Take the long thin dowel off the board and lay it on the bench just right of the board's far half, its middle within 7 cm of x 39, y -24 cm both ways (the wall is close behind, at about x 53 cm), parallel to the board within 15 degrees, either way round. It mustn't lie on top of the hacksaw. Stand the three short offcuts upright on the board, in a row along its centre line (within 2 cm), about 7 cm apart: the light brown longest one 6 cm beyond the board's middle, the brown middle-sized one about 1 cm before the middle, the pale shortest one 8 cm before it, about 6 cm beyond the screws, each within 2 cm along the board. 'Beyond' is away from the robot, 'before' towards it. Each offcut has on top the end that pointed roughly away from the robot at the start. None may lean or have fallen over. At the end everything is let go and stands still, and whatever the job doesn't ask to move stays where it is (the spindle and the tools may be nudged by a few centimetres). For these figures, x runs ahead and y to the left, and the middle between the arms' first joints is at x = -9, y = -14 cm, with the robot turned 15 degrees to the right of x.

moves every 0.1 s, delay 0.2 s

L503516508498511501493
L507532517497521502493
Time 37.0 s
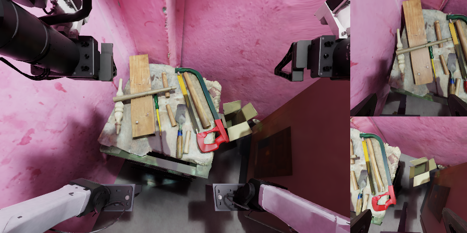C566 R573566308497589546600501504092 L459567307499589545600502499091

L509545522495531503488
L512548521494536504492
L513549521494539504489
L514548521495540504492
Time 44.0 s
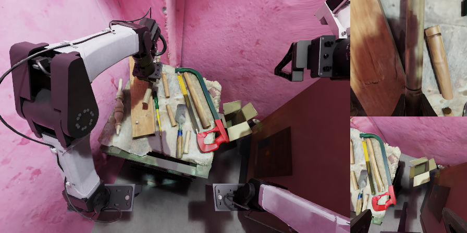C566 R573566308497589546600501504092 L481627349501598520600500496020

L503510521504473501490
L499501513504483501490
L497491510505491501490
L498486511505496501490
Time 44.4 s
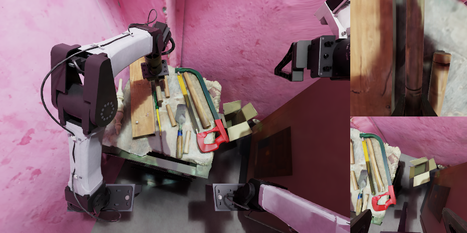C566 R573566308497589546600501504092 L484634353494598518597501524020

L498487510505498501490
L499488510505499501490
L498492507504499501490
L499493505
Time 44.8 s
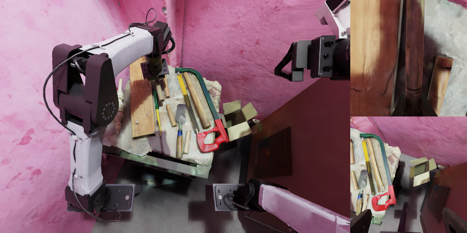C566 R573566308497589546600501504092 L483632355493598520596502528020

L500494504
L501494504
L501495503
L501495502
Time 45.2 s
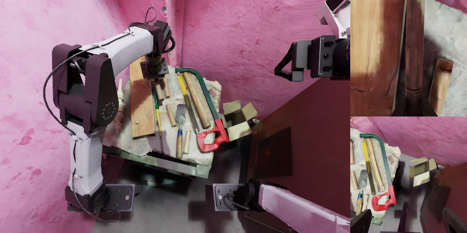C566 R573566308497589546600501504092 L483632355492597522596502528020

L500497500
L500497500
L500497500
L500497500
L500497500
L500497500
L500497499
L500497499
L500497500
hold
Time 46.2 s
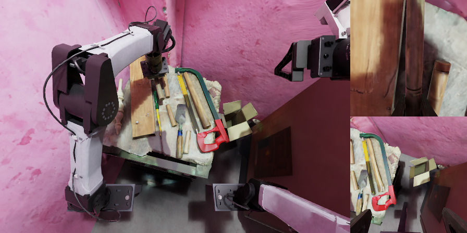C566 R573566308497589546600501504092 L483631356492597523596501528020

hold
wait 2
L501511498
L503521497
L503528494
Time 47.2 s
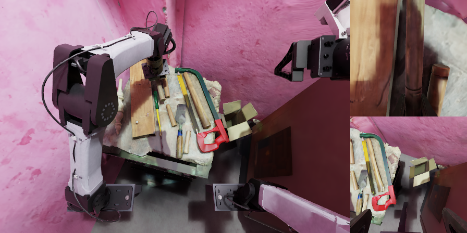C566 R573566308497589546600501504092 L484635357493596526596499528020

L500521491495499502490
L500520492495499502490
L499520492495499502490
L498520492495499502490
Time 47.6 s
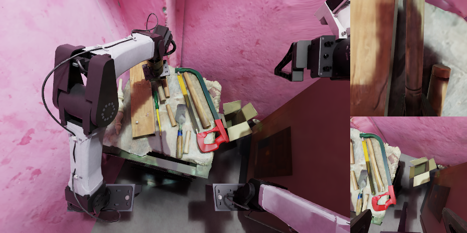C566 R573566308497589546600501504092 L485636357494596527596499528020

L498520492495500502490
L498520492495500502490
L498519493496500502490
L498515494497500501490
L499507498
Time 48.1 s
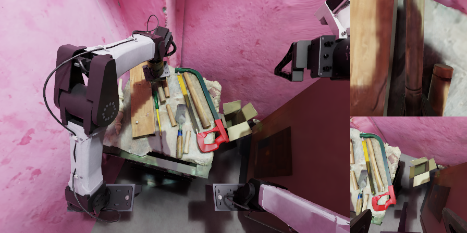C566 R573566308497589546600501504092 L484640355492597523596501528020

hold
hold
L500501500500500500514
L500501500500500500506
L500501500500500500509
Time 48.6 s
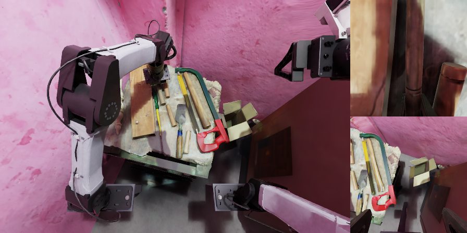C566 R573566308497589546600501504092 L484640355492597523596501528020

hold
L500488500
L500475500
L506465502498501499500
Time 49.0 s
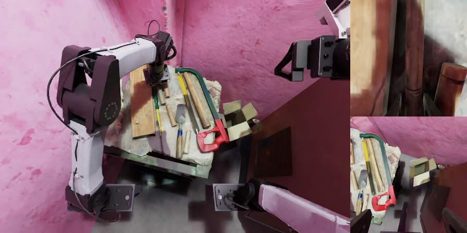C566 R573566308497589546600501504092 L484641355492597523596501528029

L513456507498503497500
L527464510495507495505
L537478506489511493505
L532492503491510493500
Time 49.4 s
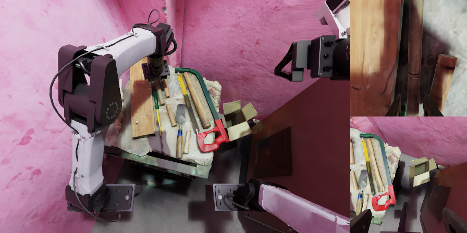C566 R573566308497589546600501504092 L485630354490598516596505527031

L522497503497508493500
L511493501500505495500
L507488502501503496500
L505488502501503497500
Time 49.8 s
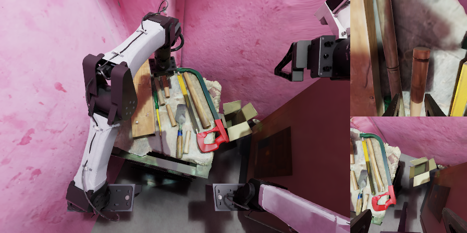C566 R573566308497589546600501504092 L492631354495600507598504520033

L505488502501503497500
L504493501501502498500
L502497500
L501498500
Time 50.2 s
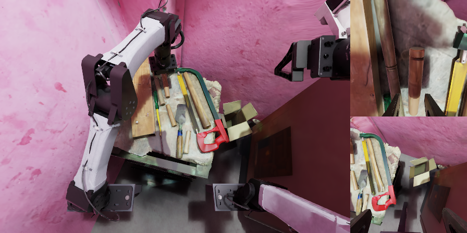C566 R573566308497589546600501504092 L493629355497600509598502519033

L500498500
L500498500
hold
hold
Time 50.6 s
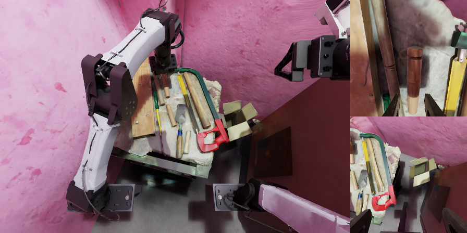C566 R573566308497589546600501504092 L493629355497600509598501518033

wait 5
L501512498497500499500
L503525497494500499500
L503532496493500499500
L503539497492500499500
L502533498494500499500
L501526500497500499500
L500517502
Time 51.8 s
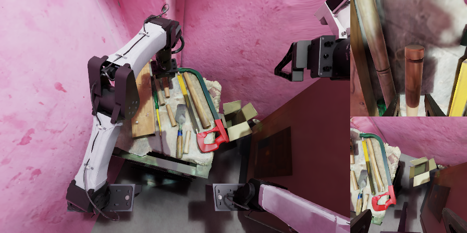C566 R573566308497589546600501504092 L494637354498600502598501518033

L498514499
L499509500
L499508500
L499508501
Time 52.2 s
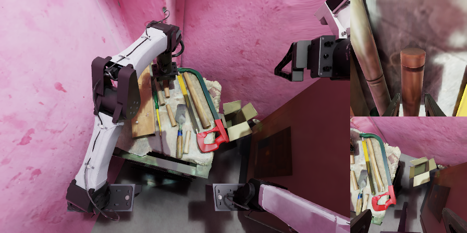C566 R573566308497589546600501504092 L494639354499600502598501518033

L499508501
L499507500
L499507500
L499507499
L499507498
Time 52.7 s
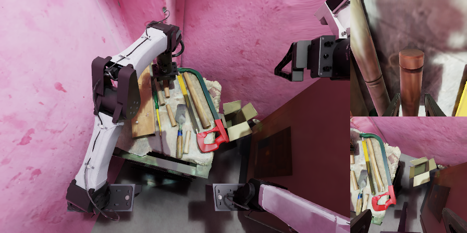C566 R573566308497589546600501504092 L494639354499600502598501518033

L499505499
L499502499
hold
hold
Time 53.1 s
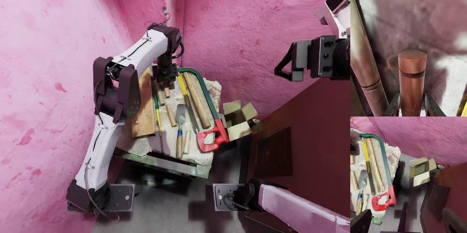C566 R573566308497589546600501504092 L494641353499600501598501517033

hold
L500499500500500500467
L500499500500500500467
L499499500500500501480
L499499500500500501480
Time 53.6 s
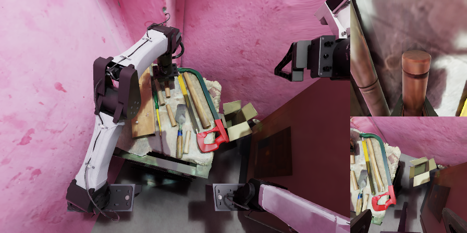C566 R573566308497589546600501504092 L495641353500600501598500517021

L499499500500500501480
L499497500
L499495501
L499479502505500501490
L499463503509500502490
L493448504519501503490
L488434508529502502490
L483427508535504502490
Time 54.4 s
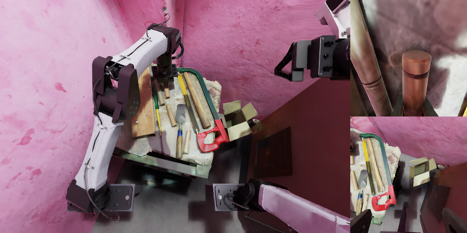C566 R573566308497589546600501504092 L493640353498600504598502517021

L479430507536506503490
L475443504535506505490
L472455502532506506490
L470460501531506506490
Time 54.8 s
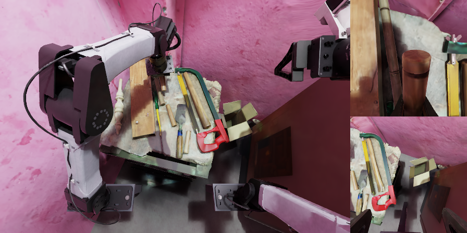C566 R573566308497589546600501504092 L489623356501591542599493512021

L469459502532505506490
L467460503533505506490
L468463502533504506490
L468472500532504507490
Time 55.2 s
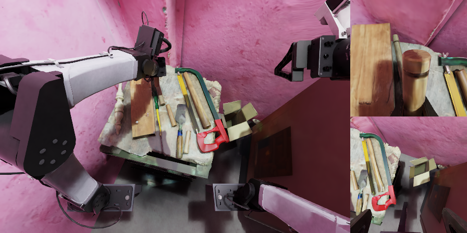C566 R573566308497589546600501504092 L482616357504570572600492502021

L469479499530504507490
L469486499529504507490
L472489499530505506490
L475497500529507506490
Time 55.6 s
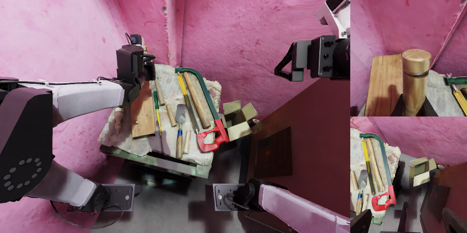C566 R573566308497589546600501504092 L471608359505530595600495497021

L478514499524508507490
L489517498512507506490
L500511498503506505490
L506495499503505503490
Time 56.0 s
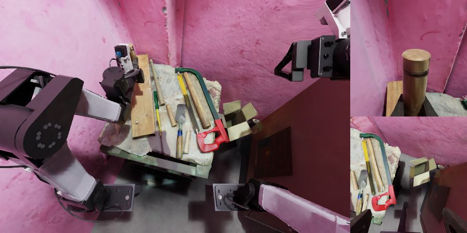C566 R573566308497589546600501504092 L463612359507507600600501493021

L505488500504504501490
L503491500503503500490
L503492500503502500490
L501492501
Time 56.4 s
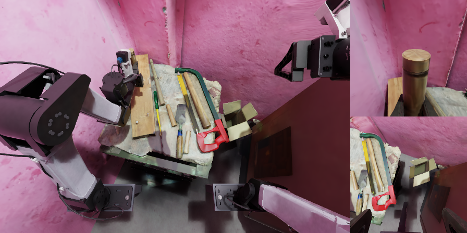C566 R573566308497589546600501504092 L464612359510506599599502490021

L500494501
L500495501
L499495501
L499495501
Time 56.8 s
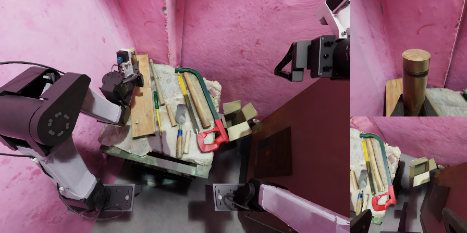C566 R573566308497589546600501504092 L464611359511505599599503489021

L499495501
L500496501
L500496501
L500496501
L500496500
L500496501
L500496501
L500497500
L500496500
L500497500
L500497500
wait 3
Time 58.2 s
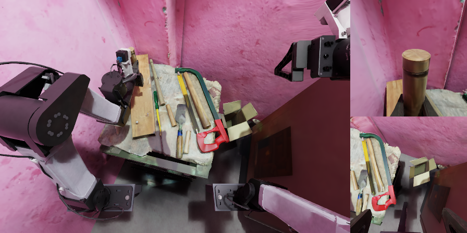C566 R573566308497589546600501504092 L464610359511504599599503489021

L500507500
L500514500
L500522500
L501533500495500501490
L501534500494500501490
L501529500495500501490
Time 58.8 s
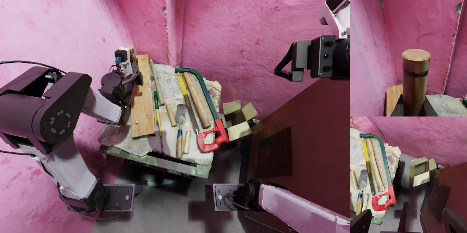C566 R573566308497589546600501504092 L464610359511499599599502489021

L501524500495500501490
L501521500495500501490
L501518500496500501490
L501518500496500501490
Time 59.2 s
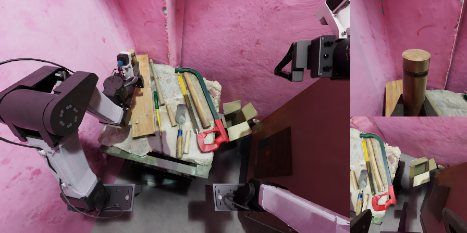C566 R573566308497589546600501504092 L464612359511500599599502489021

L501518500496500501490
L501518500496500501490
L501515500496500500490
L501508500
L501503501
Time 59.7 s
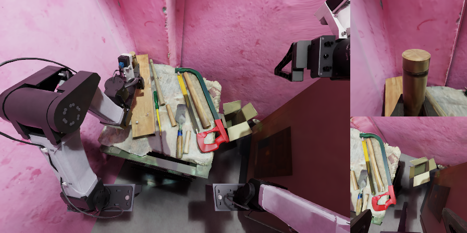C566 R573566308497589546600501504092 L464616359511503599599503489021

L500503501
L499503500
L499503500
L500502500
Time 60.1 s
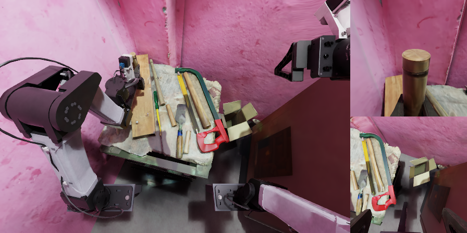C566 R573566308497589546600501504092 L464616359511503599599503489021

hold
hold
hold
L500500500500500500514
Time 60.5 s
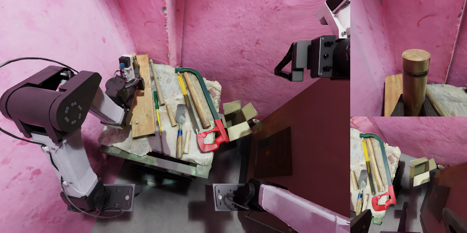C566 R573566308497589546600501504092 L464617359511504599599503489021

hold
L500500500500500500507
hold
R481516502495498499492 L500499500500500500504
R462533505491496498492 L500499500500500500505
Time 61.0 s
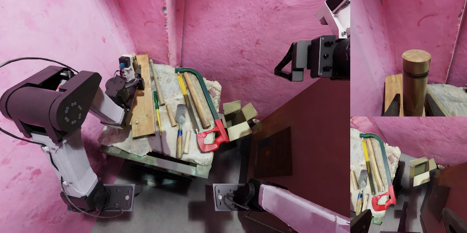C566 R573566308497589546600501505091 L464617359511504599599503489031

R450546506487497498488 L500499500500500500511
R451550506485500497491 L500498500500500500509
R453551507485502496488 L498493485497500499507
R454551507485502496491 L496487470493500499500
